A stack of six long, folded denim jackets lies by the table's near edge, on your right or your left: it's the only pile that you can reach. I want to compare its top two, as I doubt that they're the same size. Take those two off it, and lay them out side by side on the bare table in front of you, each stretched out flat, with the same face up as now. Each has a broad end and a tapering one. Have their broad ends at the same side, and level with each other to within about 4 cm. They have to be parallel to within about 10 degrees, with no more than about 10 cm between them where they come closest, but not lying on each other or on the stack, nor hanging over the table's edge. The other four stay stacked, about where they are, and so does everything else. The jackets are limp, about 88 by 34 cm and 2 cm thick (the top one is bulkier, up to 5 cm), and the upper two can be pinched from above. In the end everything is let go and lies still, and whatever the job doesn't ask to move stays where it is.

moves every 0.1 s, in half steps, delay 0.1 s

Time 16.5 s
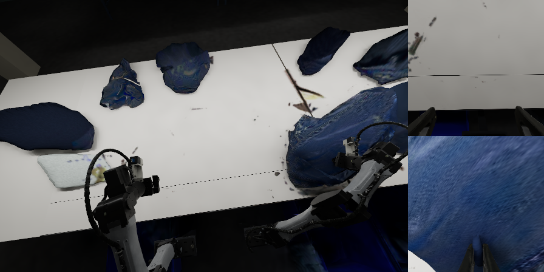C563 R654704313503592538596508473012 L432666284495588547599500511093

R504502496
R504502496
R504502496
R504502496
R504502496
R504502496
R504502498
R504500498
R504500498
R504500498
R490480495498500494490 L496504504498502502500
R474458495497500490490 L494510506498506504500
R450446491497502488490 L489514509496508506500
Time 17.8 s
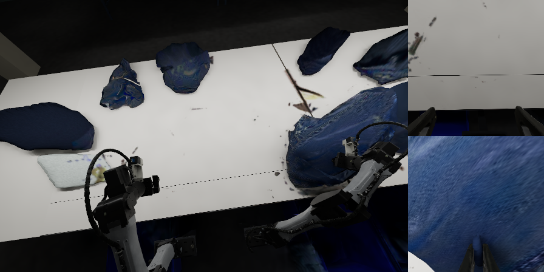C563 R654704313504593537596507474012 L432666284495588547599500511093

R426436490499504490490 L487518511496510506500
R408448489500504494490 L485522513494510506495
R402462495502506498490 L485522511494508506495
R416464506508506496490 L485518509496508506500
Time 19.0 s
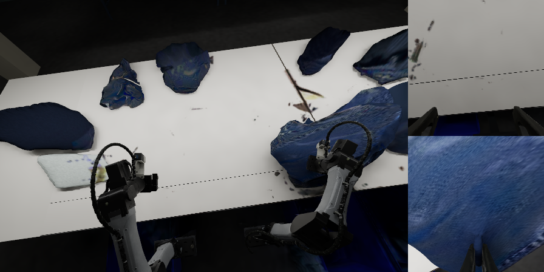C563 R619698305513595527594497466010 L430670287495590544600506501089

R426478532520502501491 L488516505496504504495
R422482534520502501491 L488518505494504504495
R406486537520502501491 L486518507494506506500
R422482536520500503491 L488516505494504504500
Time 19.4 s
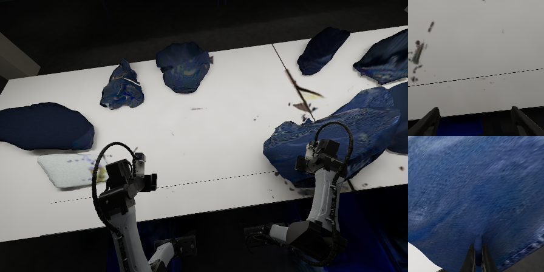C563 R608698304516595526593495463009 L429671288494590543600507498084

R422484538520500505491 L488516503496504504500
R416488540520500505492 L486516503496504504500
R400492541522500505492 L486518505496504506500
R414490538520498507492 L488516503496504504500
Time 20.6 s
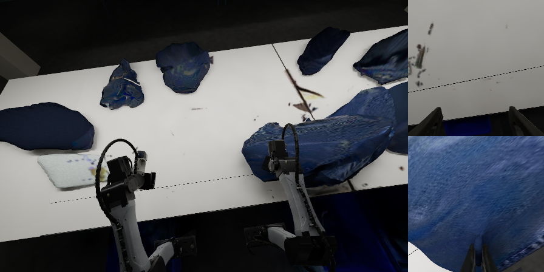C563 R576703306524594526589490455009 L426675291493591540599512491079

R402502543515496515491 L488518503494504504500
R395504547515496515491 L488518503494504504500
R379506548515496515491 L488518505494506504500
R393500546517496519491 L488518503494504504500
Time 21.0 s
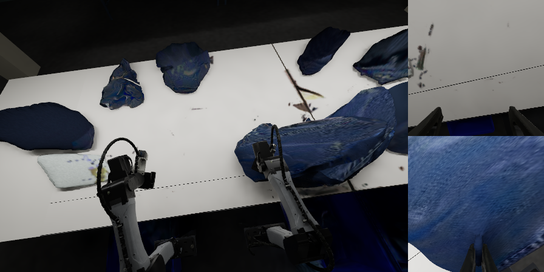C563 R565705306526593525588488453009 L425676292492592539598513488079

R389496550519496519491 L488518503494504504500
R383494554519496521491 L488518503496504504500
R367500557519496521491 L488518503494506504500
R383498552517494521491 L488518501494504504500
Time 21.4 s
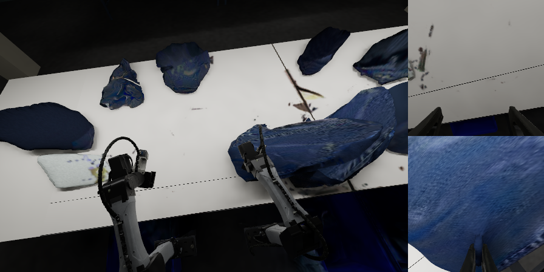C563 R555708307528593525586487451009 L425677293492592539598515486079

R381500550517494521491 L488518503494504504495
R377498552517494521491 L486518503494504504495
R363502557517494521491 L486520503494504504500
R379500552517494523491 L488518503494504504500
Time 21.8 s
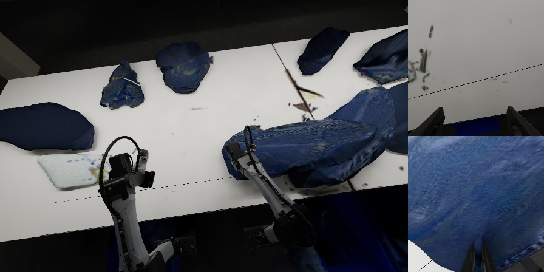C563 R544711309529593525585487449009 L424678293491592538597516483074

R377502548517494523491 L488518503494504504500
R375502547517494523491 L488518503494504504500
R359504553517494521491 L488520503494506504500
R377502548515494521491 L490518501494504502500
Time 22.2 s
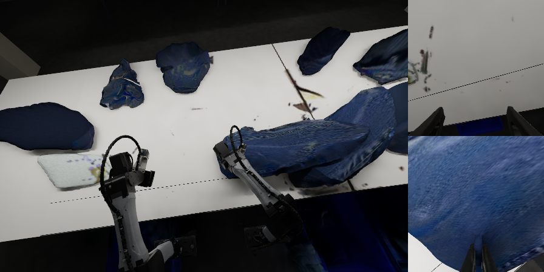C563 R533714312529593525584488447009 L423680294491593537597518481074

R378502544515494521491 L488518501494504504500
R378502542515494521491 L488520501494504504500
R361504547515492519491 L486520503494506504500
R374504541515492521491 L488520501494504502500
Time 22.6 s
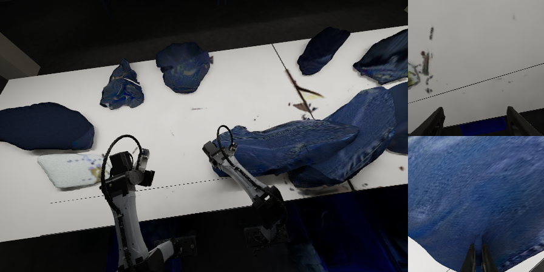C563 R522717315529592524583488445009 L422681295490593536596519478074

R372506535515492521492 L488520503494504502495
R372506535513492521491 L488520503494504504495
R358508541513492521491 L488520503492506504500
R376508533513492521492 L490520501494504504500
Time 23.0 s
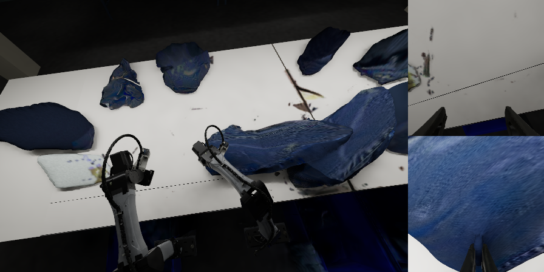C563 R511719318530592525582489443009 L421682296490593535595520476070

R378512526513492523492 L488520501494504504500
R381514524513492523492 L488518503494506504500
R380512530513492525491 L488518503494506504500
R378522528515492527491 L488522503492506504500
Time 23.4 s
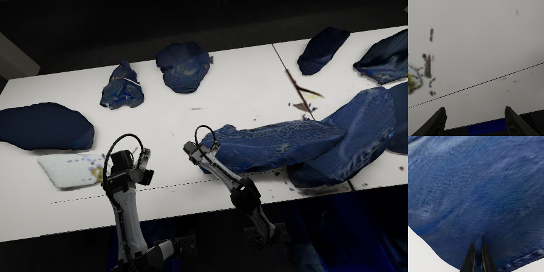C563 R501722320530592527581491442009 L420683297489593534594521473070

R385522522514490529492 L486520503494506504500
R391520520514490529492 L486518503494506504500
R401514523513488529492 L488516501494504504500
R401510525514488529492 L490516501494502502494
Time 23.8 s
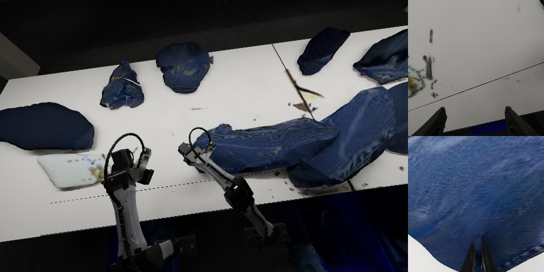C563 R495726321529592528580493440009 L419685298488594533593522470070

R403508525514486529492 L490516501494502502494
R403508525514484529492 L492514502494502502500
R403506525514482529492 L492514500496502502500
R405504525514482529492 L492512500496502502500
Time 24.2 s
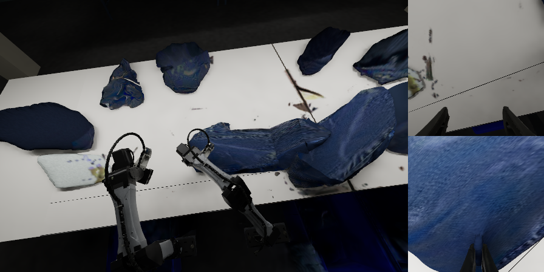C563 R492729322527592529578496438009 L418686298488594532592523468064

R403504523514482529492 L492512500496504502500
R401504523514482529492 L492514500494504502500
R405500523514482529492 L492514498494502502500
R409498521513482527492 L492512498
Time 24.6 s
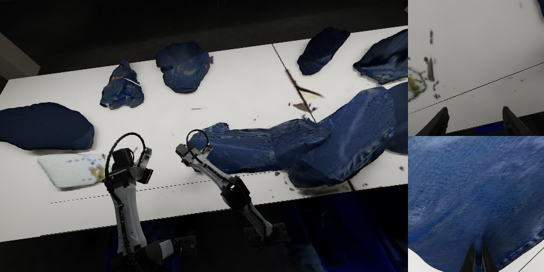C563 R490730323526592530578498437009 L418686299488594532591524467064

R413494519513482527492 L494510498
R415496520513482527492 L494510498
R417496516511480525492 L494510498
R417496516511480525492 L496508498
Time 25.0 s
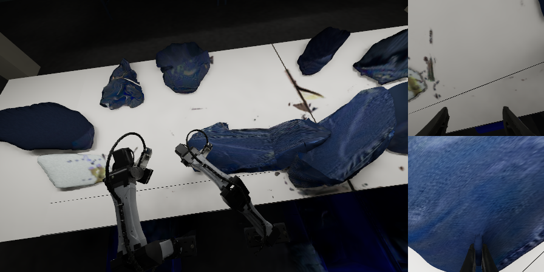C563 R489730324525592531578500437009 L418687299487594531591524466064

R421496516511482523492 L496504498
R431496516509484521492
R447498515507486516492
R463500516505488514492
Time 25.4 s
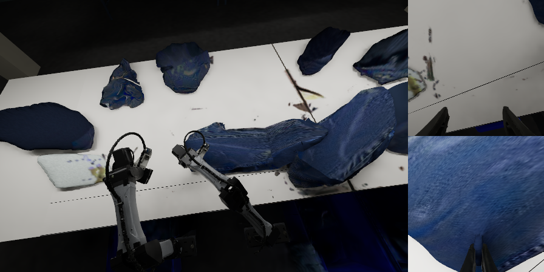C563 R483730324519592534579506440009 L417688299487594531591524466064

R473502515503490510492
R481502511504490508492
R490502507502494504492
R498502504
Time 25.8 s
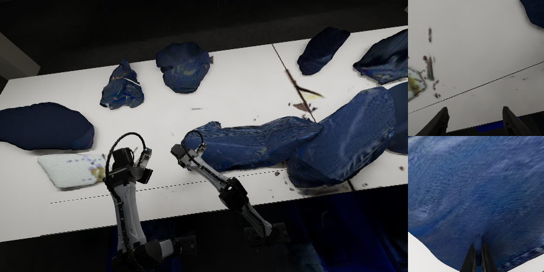C563 R479730326513592536581511443009 L417688299487594530591524466064

hold
hold
hold
hold
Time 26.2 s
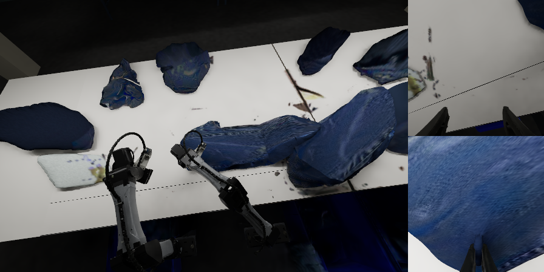C563 R479730326513592537582511444009 L417688299487594530591523466064

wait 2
R504498500
R504498500
R504498500
R504504500500500500532
R504510500500500500532
R508496498500506500523
R524474495502516496500
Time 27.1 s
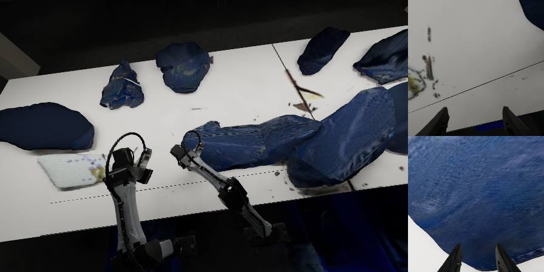C563 R476732326508593537586512451040 L417688299487595530591523466064

R539444488502520496505
R549416481502522496505
R549414481502522496500
R571416480500520500500 L518506507500502498500
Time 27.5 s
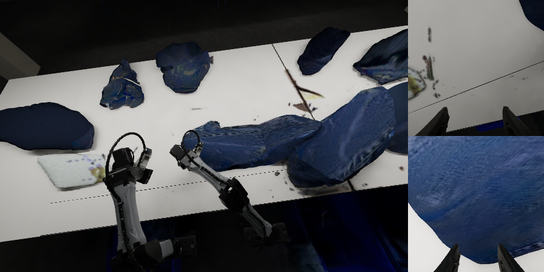C563 R476728324507593537587512453044 L417688299487594530591523466064

R593432477498518502500 L533510514500502496500
R614442474494514504500 L547514519500504494500
R591452491498518504500 L543516516500502494500
R586452501500518508500 L545518516500502492500
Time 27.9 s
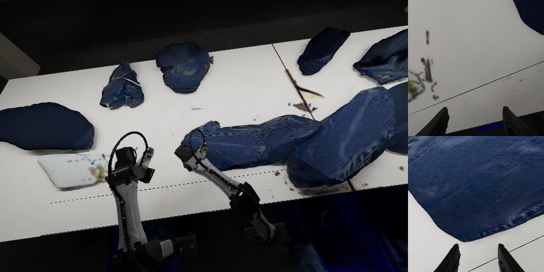C563 R484719319503594534589513456044 L420688300488595530591523465064

R586458497498514508500 L547522519500500492500
R603460481494512508500 L557528523501502490500
R583460490496516506500 L549526519498502492500
R583454492498516508500 L547526519499502490495
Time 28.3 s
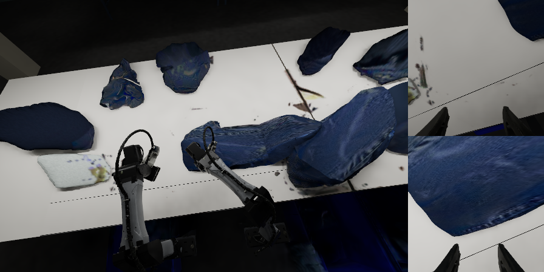C563 R494713317497594533590517460044 L426689302491595530591521463064

R585458488496514508500 L549524521501500490495
R603462477490512505500 L559526523501502490500
R587466485492516504500 L551522519503502490500
R589466483492516504505 L551524519501502490500
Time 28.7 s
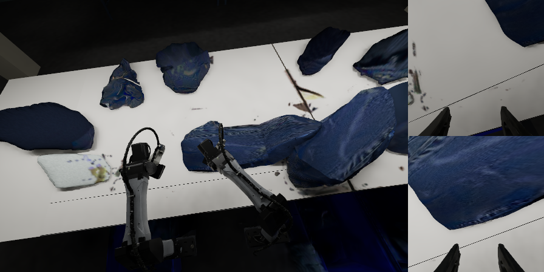C563 R503706316490594533590522464044 L432691305493595530591519462060

R594474473490514499505 L551524519501502490500
R606474466486512499500 L561526523501502488500
R592476473488516497500 L551524519501502490500
R594476473488516495500 L551522519501502490500
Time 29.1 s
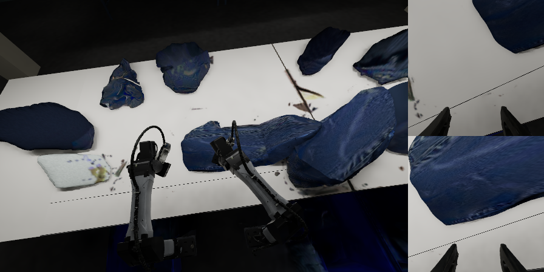C563 R513700315485593533591526467049 L438693308496595530590516460060

R598482467488516493500 L551524519501502490500
R610484462486516491500 L561526521501502488500
R596486467488520491500 L553522517501502490500
R594484467489520489500 L551522517501502490494
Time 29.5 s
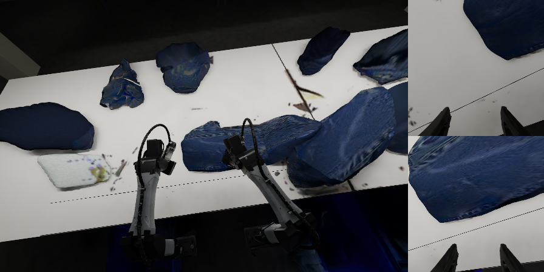C563 R524695314484593533592526470049 L444696310499595530590514459060

R598488465489520487500 L553522519501502490494
R612490462487520485500 L561524521501502488500
R598492465489522487500 L551520517501502490500
R596490463489520487500 L551518519501502490500
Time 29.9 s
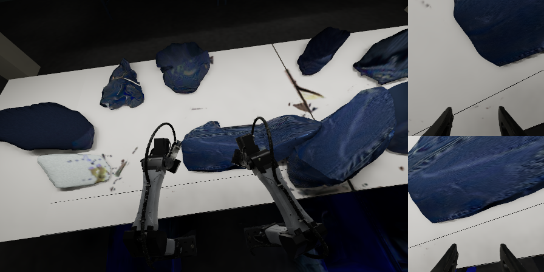C563 R535691313487593535593523471049 L451698313502596529590511458055

R598490461489520487500 L553516521503502490500
R610488460489520485500 L563516525503504488500
R594492463489522489500 L555510523503504488500
R590492459489520489500 L553508523505502488500
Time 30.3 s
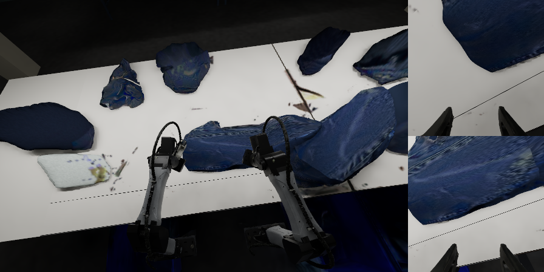C563 R547688312491593537594520472049 L457701315505596528590508456055

R592492459489518487500 L555506525505502488500
R600490457489520487500 L561508527505502488500
R586492459489520489500 L555508523505504490500
R574492460488520491500 L549508521505502490495
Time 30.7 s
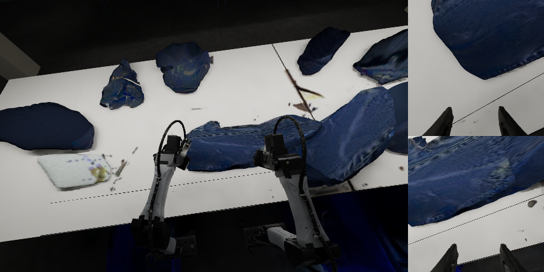C563 R559685310496592538595515474049 L463703317508596528589505455055

R566492461488520493500 L543504518504502492495
R562490465490520495500 L541504518504502492500
R558488467492522496500 L539504516502502492500
R548486468494522498500 L535502514502502492500
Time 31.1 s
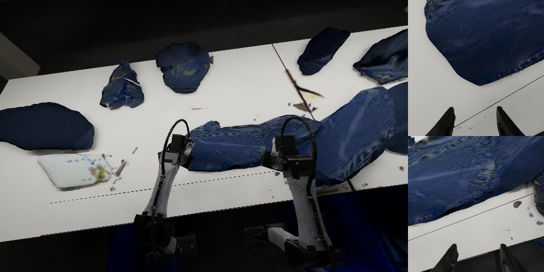C563 R567684308499593537596511475049 L467704319510595528589504454050

R542486468494522500500 L531502514502502492500
R540486470492524500500 L531500512504502492500
R538488472492524500500 L532502510504502492500
R536490472492524500500 L532502510502502492500
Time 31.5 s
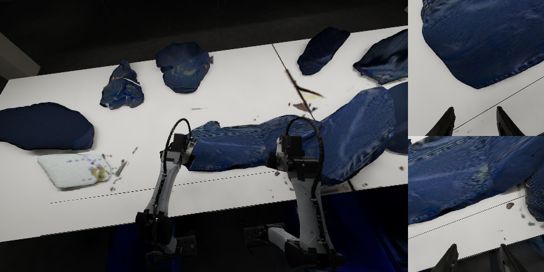C563 R571683308501592538597509476049 L469705320511595528589503454050

R536492470492524502500 L532504510502502494500
R530494470492526502500 L528504507502502494500
R524494471492526504500 L524500507502502494500
R519494473492526504500 L520498505502502494500
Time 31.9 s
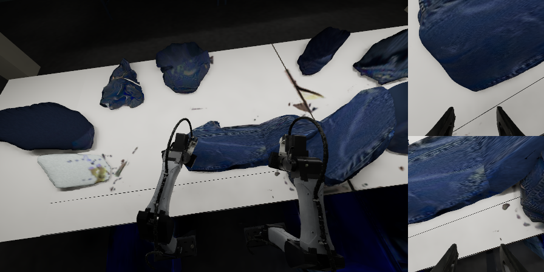C563 R573682307502592538597508477049 L471705321512595528589502454050

R517494473492526504500 L520498505
R519494473492526504500 L520500505
R519496473492528504500 L518500505
R515496477494526504500 L516500505
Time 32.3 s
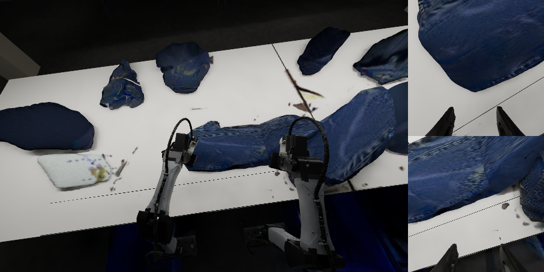C563 R574682307502593537597508476049 L471705321513595528589502454050

R509498482494522504500 L512500505
R507500488496518502500 L508500502
R506500494498514502500
R504502498498510502500
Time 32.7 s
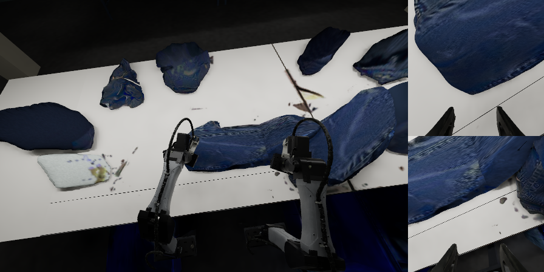C563 R575681304503594535595508469049 L473705321515595529588500453050

hold
hold
R500502504
R500502504
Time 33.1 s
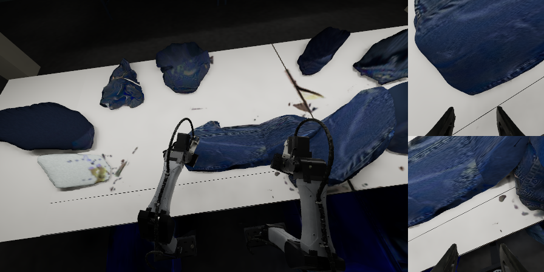C563 R575681303504594534593509465049 L473705322515594529588500453050

R500502504
R500502504
hold
R500502504
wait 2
L504528504506492500500
L507558510510484501500
L508562508510484501500
L507558516516480501500
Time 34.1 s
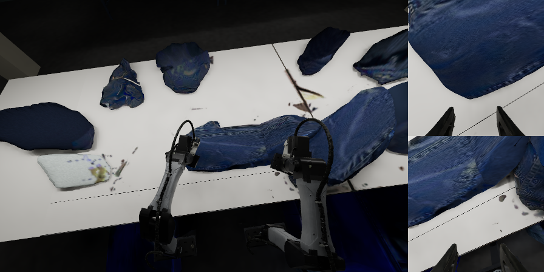C563 R575681304504594534593509465049 L475712321515595529590500456050

L506552532526476499500
L503544528524478501500
L503540528522478501504
L502530534522480501500
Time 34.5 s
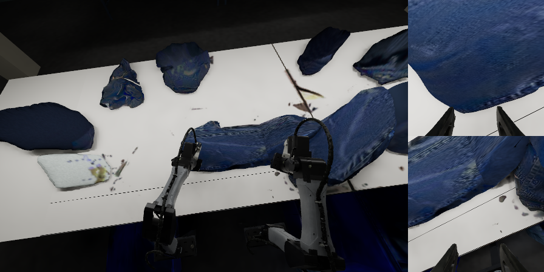C563 R575681304504594534594509466049 L477723321512593534593501463051

L499526528518484501500
L495534520510488503500
L493536516506492502500
L491532510504494504500
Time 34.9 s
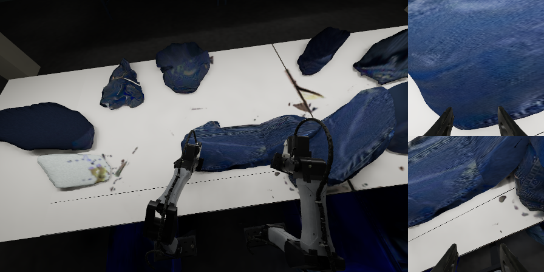C563 R575681304504594534594509466049 L478726325511590542595503469053

L492532504502496504500
L492528502
L492530502
L492528500
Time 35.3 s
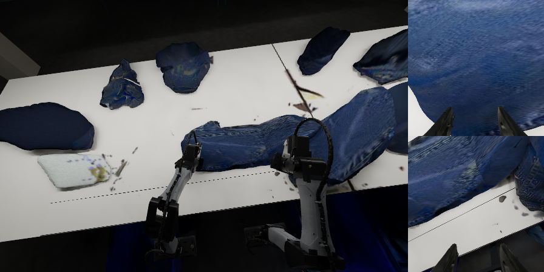C563 R575681304504594534594509466049 L478730326511589543595503470053

L490528497
L490528497
L490526495500496504460
L490526495500496504460
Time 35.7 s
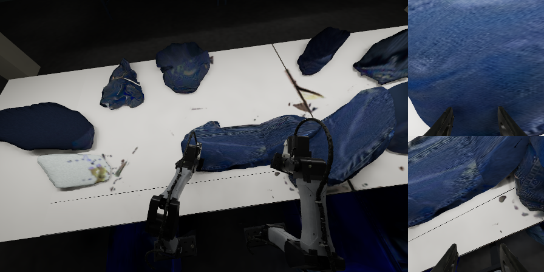C563 R575681304504594534594509466049 L478732327511589544595503470044

L490522495500496504464
L492520496500498504483
L492518496498496504485
L492518496498496502485
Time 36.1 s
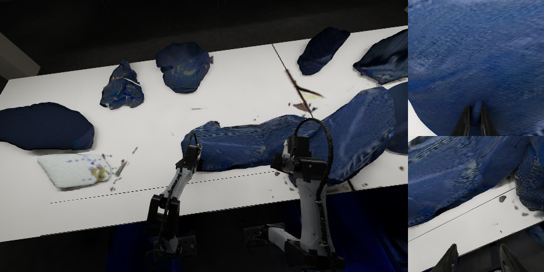C563 R575681304504594534594509466049 L478733327511589544595504469015

L492518496498496502485
L492518496
L492516496
L492514496
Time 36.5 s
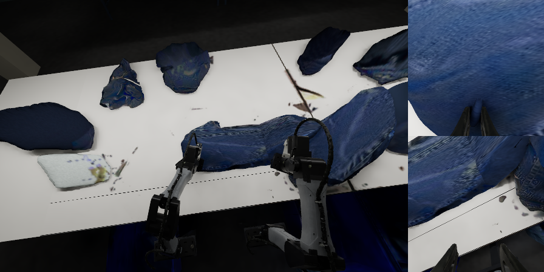C563 R575681304504594534594509466049 L478733327511589544595504469015

L492512496
L492512496
L494510496
L494508496
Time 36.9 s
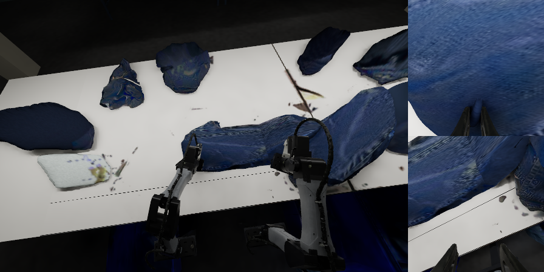C563 R575681304504594534594509466049 L478734327511589544595504469015

L494508496
L494508496
L496508496
L496508496
L496508496
L494508496
L494508496
L496508496
L496508496
L496506496
L484488501496510500490
L472470507496524498490
L451458521496530496490
L430448532496532496490
L409448547502522500490
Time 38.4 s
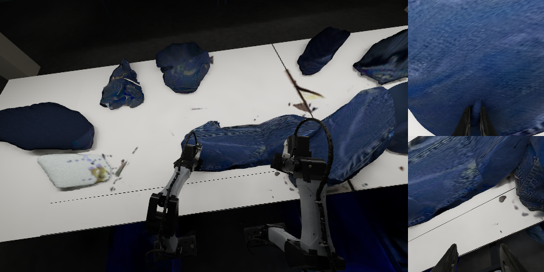C563 R575681304504594534594509466049 L477733328517590540592500460013

L401452553504514502490
L409458549506510502490
L411460551508506502490
L407458555508504502490
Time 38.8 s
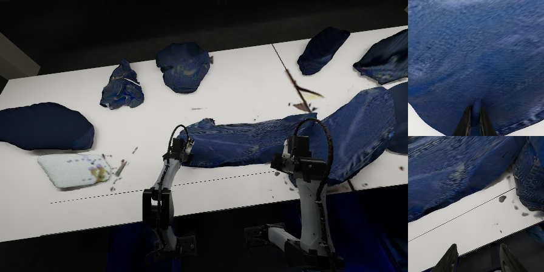C563 R575681304504594534594509466049 L465732334521590537589498454013

L403456557510500503490
L391456560512498507490
L383456558514494509490
L383454560515492511490
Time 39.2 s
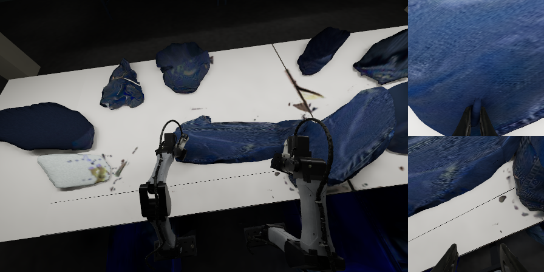C563 R575681304504594534594509466049 L456732341524590536587496451013

L379452558517492513490
L375452557519492517490
L373452557519492519490
L369452557521492521490
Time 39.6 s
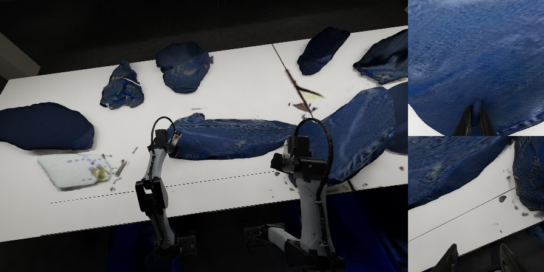C563 R575681304504594534594509466049 L444732348522590538587500451013

L367450557523490523490
L369450551523490523490
L390448540519490521490
L396448539519490519490
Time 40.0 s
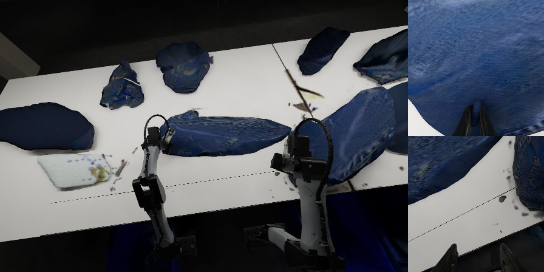C563 R575681304504594534594509466049 L433733354517589542587506451013

L402446535517490519490
L404446533517490519490
L406446531517490519490
L409446525517488517490
